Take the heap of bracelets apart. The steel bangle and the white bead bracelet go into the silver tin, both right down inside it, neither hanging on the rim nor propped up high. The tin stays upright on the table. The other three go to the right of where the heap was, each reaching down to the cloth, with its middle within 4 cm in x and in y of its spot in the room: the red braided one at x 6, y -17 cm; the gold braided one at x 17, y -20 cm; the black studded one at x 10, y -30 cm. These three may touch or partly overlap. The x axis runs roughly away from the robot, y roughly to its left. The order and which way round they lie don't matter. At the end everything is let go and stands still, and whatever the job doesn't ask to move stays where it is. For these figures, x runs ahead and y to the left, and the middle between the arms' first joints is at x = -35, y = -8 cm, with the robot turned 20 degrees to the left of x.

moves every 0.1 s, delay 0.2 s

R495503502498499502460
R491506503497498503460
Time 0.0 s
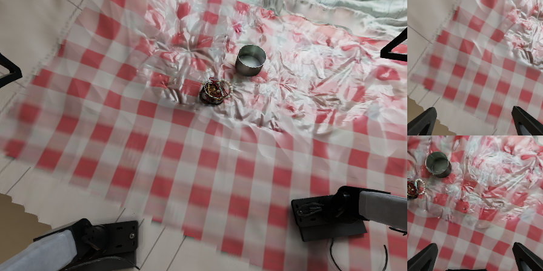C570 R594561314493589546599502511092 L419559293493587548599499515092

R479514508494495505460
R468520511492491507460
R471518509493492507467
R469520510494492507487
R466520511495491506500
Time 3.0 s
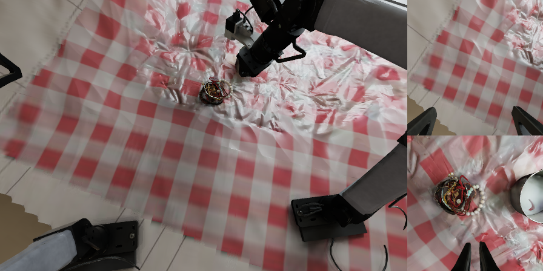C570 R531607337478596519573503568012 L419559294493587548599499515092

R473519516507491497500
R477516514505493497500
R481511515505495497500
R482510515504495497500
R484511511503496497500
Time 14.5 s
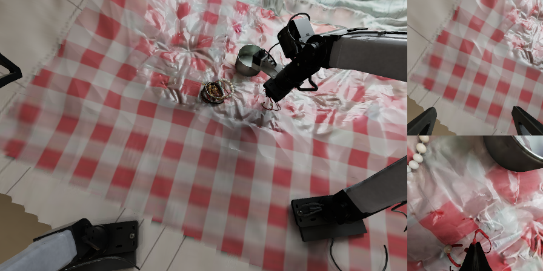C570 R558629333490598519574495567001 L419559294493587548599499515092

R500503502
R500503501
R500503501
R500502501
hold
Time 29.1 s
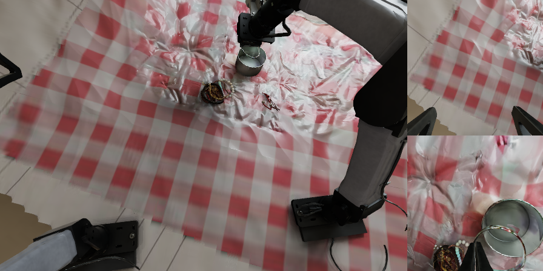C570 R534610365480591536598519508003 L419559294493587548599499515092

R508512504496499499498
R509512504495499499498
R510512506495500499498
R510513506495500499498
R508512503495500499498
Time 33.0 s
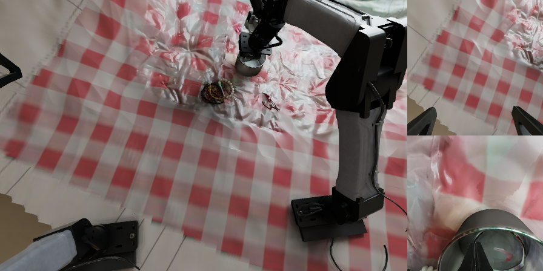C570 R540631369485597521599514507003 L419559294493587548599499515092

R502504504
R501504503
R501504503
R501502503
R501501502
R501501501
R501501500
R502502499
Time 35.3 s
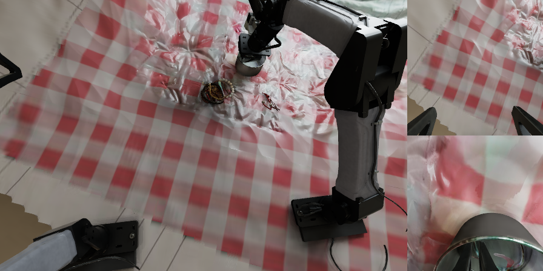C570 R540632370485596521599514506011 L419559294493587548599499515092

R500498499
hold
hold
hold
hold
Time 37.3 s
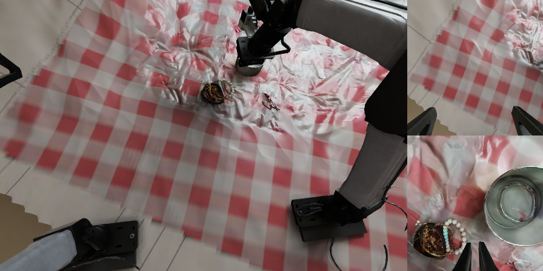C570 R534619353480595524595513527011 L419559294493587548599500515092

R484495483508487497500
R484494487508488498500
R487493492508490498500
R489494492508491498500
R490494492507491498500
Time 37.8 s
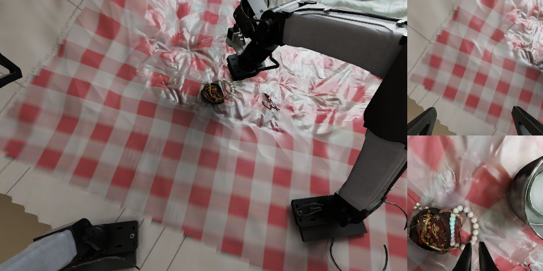C570 R529625345482596520592509539011 L419559294493587548599500515092

R490494493507492499500
R492491496507494500500
R494492497507495500500
R493492497507495500500
R493492496506495500500
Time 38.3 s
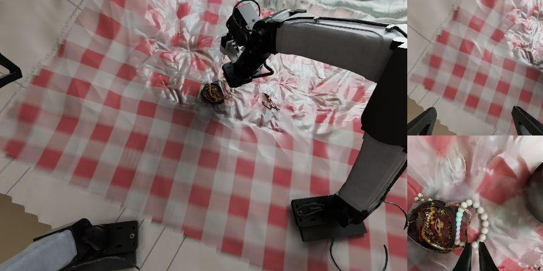C570 R527628341484597518590506544010 L419559294493587548599500515092

R492492495506496500500
R493492496506496500500
R495491497506496500500
R496490500506497501500
R496489501506497501500
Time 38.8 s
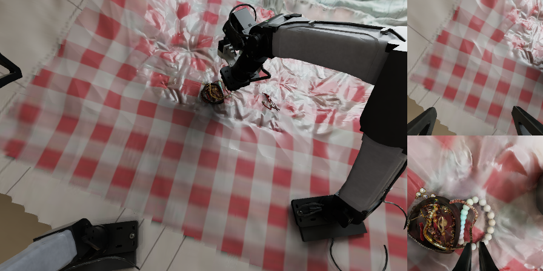C570 R526629339485597518589506546010 L419559294493587548599500515092

R496489501506497501500
R497489501506497501500
R497489501506497501500
R497489503505498501500
R497492503504499501500
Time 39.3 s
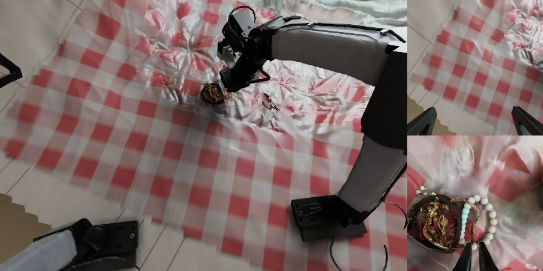C570 R526629338485597519588505547010 L419559294493587548599500515092

R499498502
hold
R501502499
hold
hold
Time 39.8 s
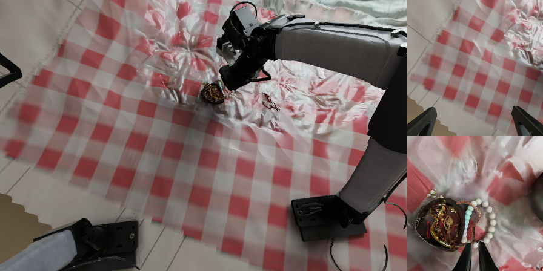C570 R525626340483596523587504548010 L419559294493587548599500515092

R499507499498500499500
R499512499497500498500
R499513499497500498500
R499516499496500498500
R499519499496500497500
R499522499495500497500
R499523499495500497500
R499523500495501497500
R499521500495501497500
R498519501496501497500
R498518501496501498500
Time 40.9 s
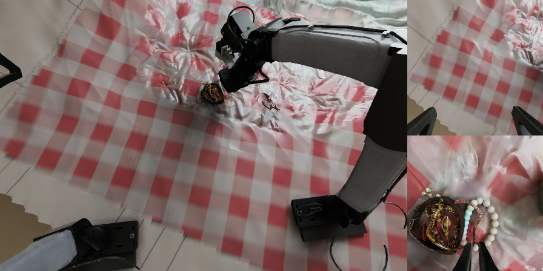C570 R525629339485597521587503549010 L419559294493587548599500515092

R498515502496501498500
R498513502497501498500
R498512502497501499500
R499513501497501498500
R499513501497501498500
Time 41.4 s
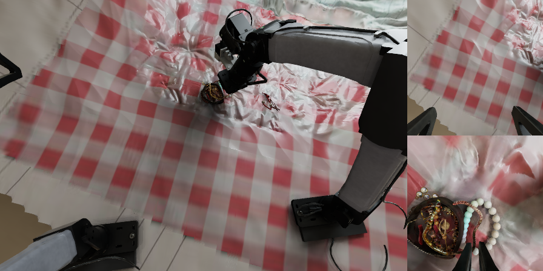C570 R525631339486597520587503549010 L419559294493587548599500515092

R499511500497501499500
R501507499
R501502498
R500499499
hold
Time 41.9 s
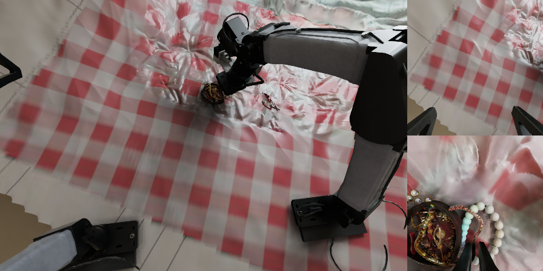C570 R524634339487597518587503549010 L419559294493587548599500515092

R500500499499500500489
R501501498499500500489
R501502498
R501502498
R501502498
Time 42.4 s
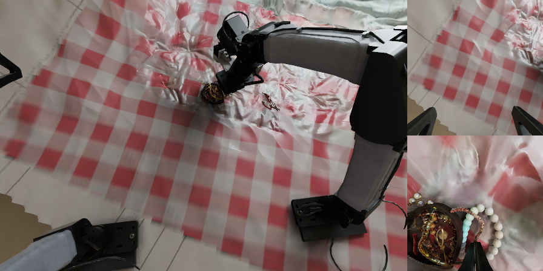C570 R524634340486597519588503548002 L419559294493587548599500515092

R501502498
R501502498
R501500498
R501498498
R501494498500500500498
R501490498501500501498
R501481499503500502498
R501472499505500504498
R501467499506500504498
R501462499507500505498
R501467499507500505498
R502475498505500503498
R502483498504500502498
R501486499503500502498
R501485499503500502498
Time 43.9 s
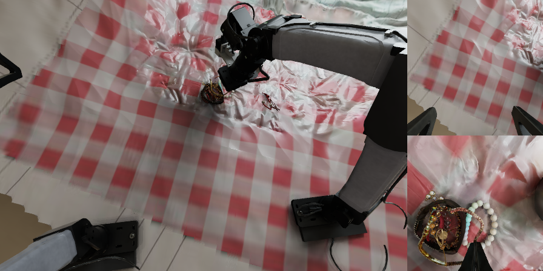C570 R524627340484596522587503548002 L419559294493587548599500515092

R500485499503500502498
R500486499503500502498
R500489500503500502498
R500495500
hold
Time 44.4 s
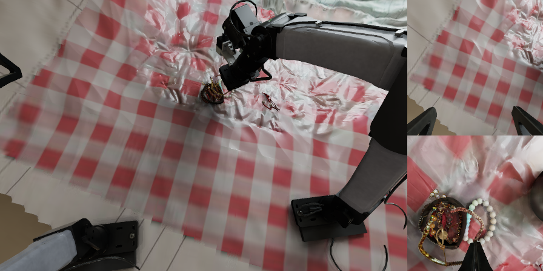C570 R525625339483596524587503548002 L419559294493587548599500515092

R498502502
R498502502
R499502502
R499502502
R498501502
R499502501
R499501502
R499502501
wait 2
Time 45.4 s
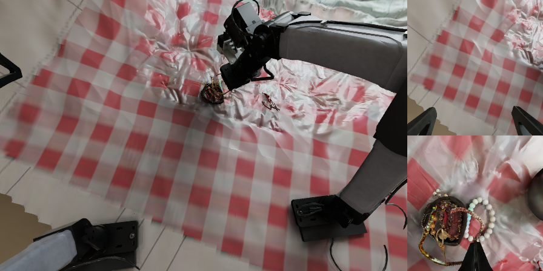C570 R525624339482595525587504549002 L419559294493587548599500515092

hold
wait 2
R500495500501500501498
R501487500502500502498
R515484503503502502498
R529480508504504503498
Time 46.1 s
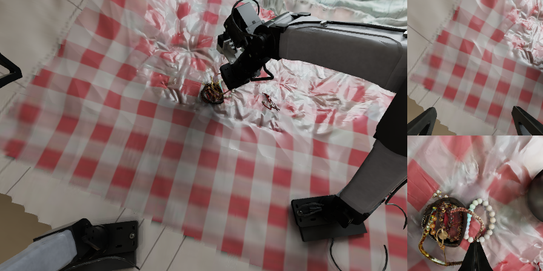C570 R525624339482595525587504549002 L419559294493587548599500515092

R527479508505504503498
R533480514505504502498
R535483515505503502498
R541487514505503501498
R533488511504502501498
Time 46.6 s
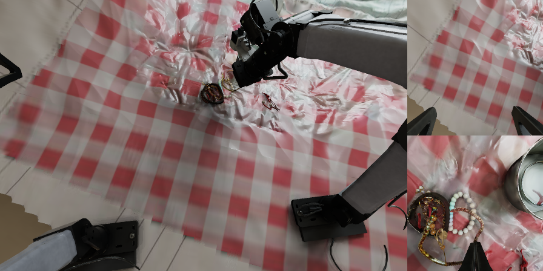C570 R534621340483595528590504543002 L419559294493587548599500515092

R531487511504502502498
R531487512504502502498
R538488512504502501498
R531488511504502501498
R532489511504501501498
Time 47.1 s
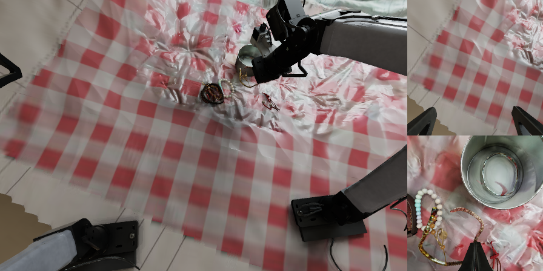C570 R549621344486594530593502536002 L419559294493587548599500515092

R532490511504501501498
R538491512503502501498
R532490511503501501498
R531493510502501501498
R531497510501501501498
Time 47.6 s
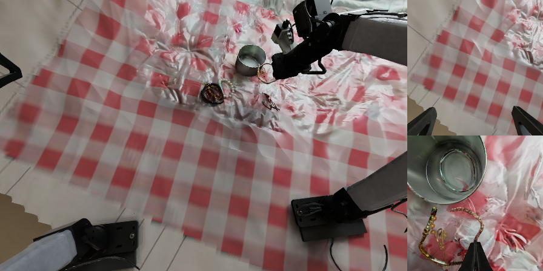C570 R564621347490594532596501528002 L419559294493587548599500515092

R535500511500501501498
R530500510
R518511508497499500498
R507519506495498501498
R502524506494497501498
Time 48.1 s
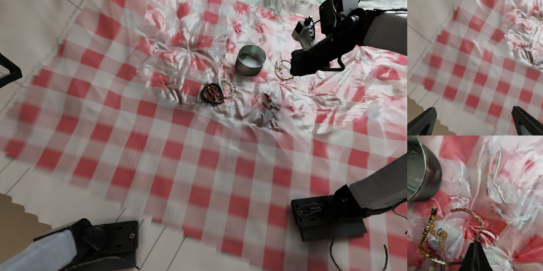C570 R578621350493594532598500521002 L419559294493587548599500515092

R502521506495498501498
R501513508497498501498
R501509510498498501498
R501507511
R501508509498498501498
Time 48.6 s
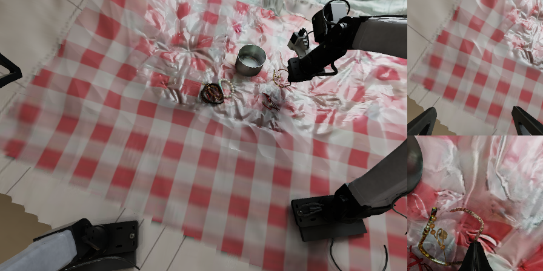C570 R579630349493597524598501522002 L419559294493587548599500515092

R501508507498498501498
R501508507498498501498
R501507506498498501498
R501505507
R501503507
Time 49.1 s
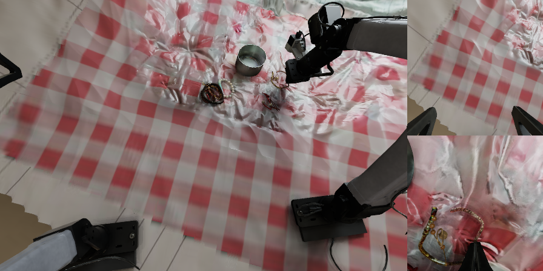C570 R579633350494597522598501522002 L419559294493587548599500515092

R501501507
R501500507
R501500507
R501500506
R501501504
hold
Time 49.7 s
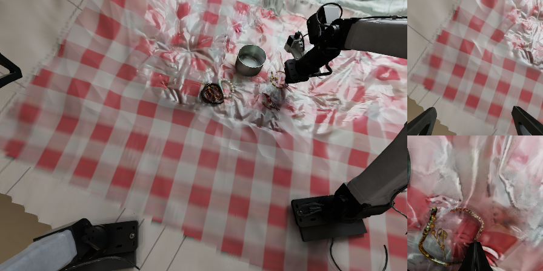C570 R579634351494597522598501522002 L419559294493587548599500515092

hold
R500501498
R500500498
R500500498
hold
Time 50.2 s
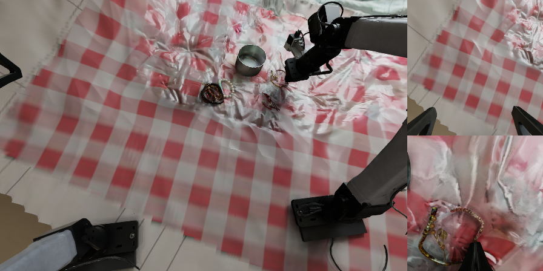C570 R579634352492597522597502524002 L419559294493587548599500515092

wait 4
R500500499499500500514
R500500499499500500514
R500500499500500500512
hold
hold
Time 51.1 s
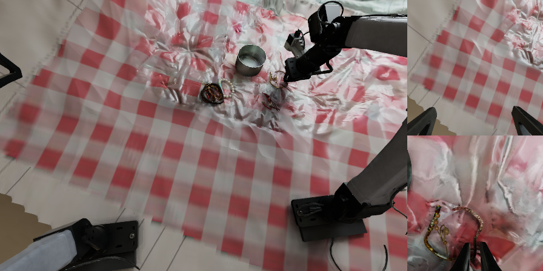C570 R579634352492597522597503524014 L419559294493587548599500515092

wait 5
R500501498
R500501498
hold
hold
hold
hold
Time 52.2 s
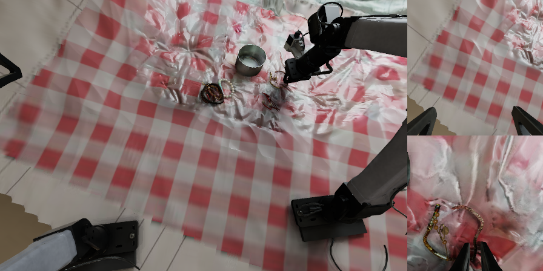C570 R579634351492597521597503524015 L419559294493587548599500515092

hold
R500493500502500500500
R500486500503500501500
R498471500507501501500
R496454502512501502500
R482454501512502503500
R468461499509503504500
R457475496505504505500
R451486491502505505500
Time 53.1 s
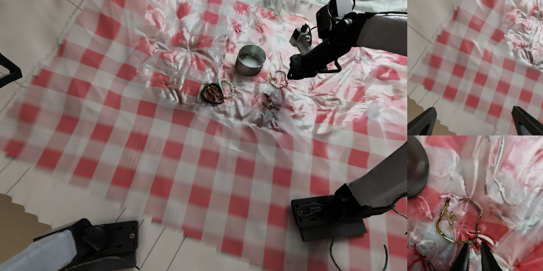C570 R578626350491596528597502523015 L419559294493587548599500515092

R453487491501507505500
R455486491501508505500
R470486495502507504500
R470485497502507503500
R467485497502508503500
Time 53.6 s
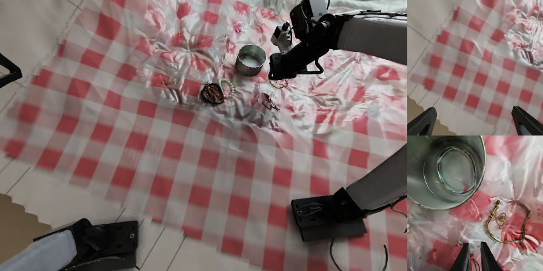C570 R559624346486595528597508521015 L419559294493587548599500515092

R459485497501508504500
R466484500502506503500
R466486502502507503500
R466491501500508502500
R459494499499508502500
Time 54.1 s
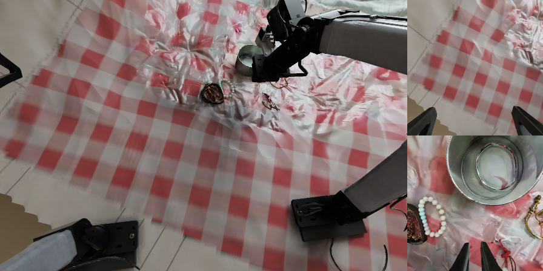C570 R545622342482595527598513518015 L419559294493587548599500515092

R467497500499506501500
R468500498499507501500
R468500498498508500500
R461499498498508501500
R468499500500506500500
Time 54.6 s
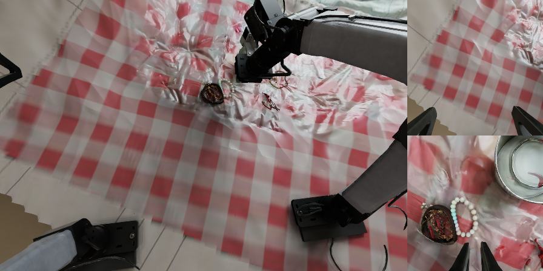C570 R531620340479595525597518513015 L419559294493587548599500515092

R468500498499506500500
R467501499499508500500
R463501500499508500500
R470501498499506499500
R475502498499506498500
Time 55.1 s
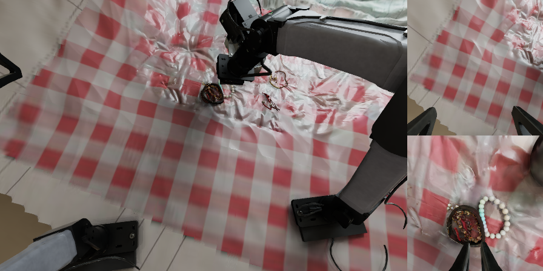C570 R517621338477595523597522508015 L419559294493587548599500515092

R481503500499506497500
R482504501500506497500
R484505500500504497500
R486504500501504497500
R490503503502504497500
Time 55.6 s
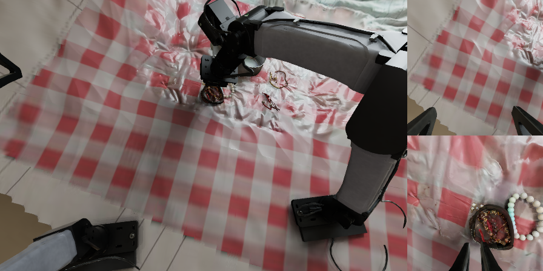C570 R507622336476595520597524504015 L419559294493587548599500515092

R494505504502503496500
R496507505501503496500
R497509505501502495500
R498510505501502495500
R498508504501502496500
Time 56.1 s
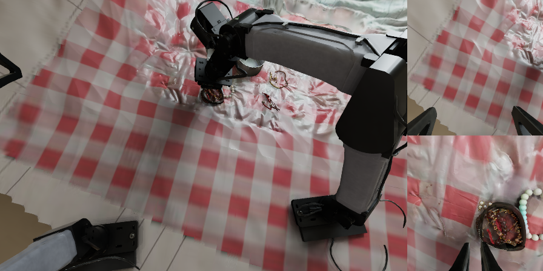C570 R504623335476595519597524502015 L419559294493587548599500515092

R498505504502502496500
R498502505503502497500
R498501505503502497500
R497501505503502497500
R497501505503502497500
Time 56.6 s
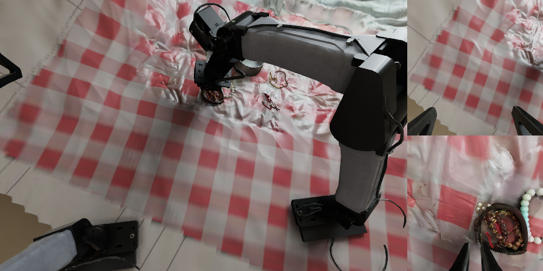C570 R504625335478596517597522501015 L419559294493587548599500515092

R498501504502501497500
R500501502501501498500
R502501502
R502500501
hold
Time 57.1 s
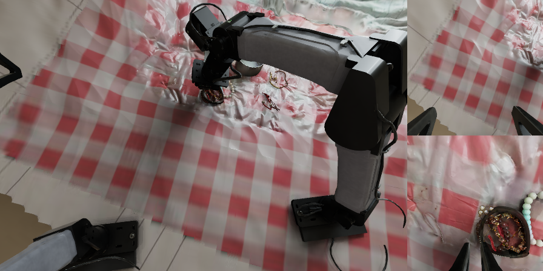C570 R503626336480596520598520501015 L419559294493587548599500515092

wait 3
R500506498499499499500
R501511497
R501511497499499498500
R501512497499499498500
R501513496498499498500
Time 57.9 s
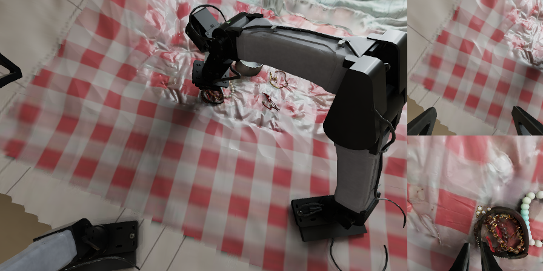C570 R504627336481596519598519500015 L419559294493587548599500515092

R501514497498499498500
R500513497498498498500
R499511498
R499509499499499499500
R498506499
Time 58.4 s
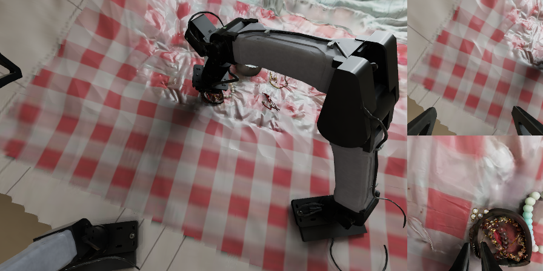C570 R504631335484597517599516500015 L419559294493587548599500515092

R498504500
R497502500
R497501500
R497500500
R497500500
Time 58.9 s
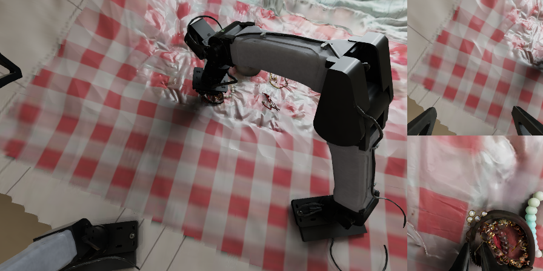C570 R505633335485598516599515499015 L419559294493587548599500515092

R497500500
R497500500
R498500500
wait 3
R499501500500499500484
R499500500500499500484
R499500500500499500495
R500500500
